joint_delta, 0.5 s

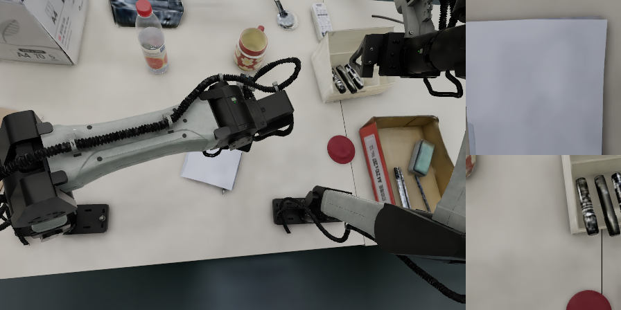R joints -12 77 97 -84 -6 -12, 274 -351 303, 46 1 -89, 3 -100 1, 94. L joints -70 115 102 -66 -16 -50, 189 -78 134, 32 -8 -94, -31 -95 -2, 33. Camera -4 -2 700, 23 -15 -96, -4 -99 14

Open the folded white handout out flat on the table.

L487536546494478477499
